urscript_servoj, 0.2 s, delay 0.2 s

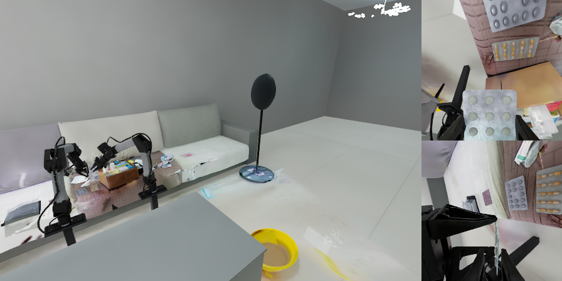R joints 41 91 67 -17 -21 66, 297 58 191, 29 73 -62, -13 -61 -78, 20. L joints -21 103 92 -75 22 -101, 301 99 165, -7 -37 -93, 98 -19 0, 56. Camera -1318 182 898, 74 -58 -33, -62 -79 0
servoj([0.7154, 1.5923, 1.1647, -0.2992, -0.3743, 1.1580]) # right
rq_move(200) # right
servoj([-0.3676, 1.7964, 1.6066, -1.3129, 0.3755, -1.7555]) # left
rq_move(101) # left

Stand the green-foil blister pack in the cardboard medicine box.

servoj([0.7193, 1.6176, 1.1639, -0.2804, -0.3622, 1.1653]) # right
rq_move(233) # right
rq_move(111) # left
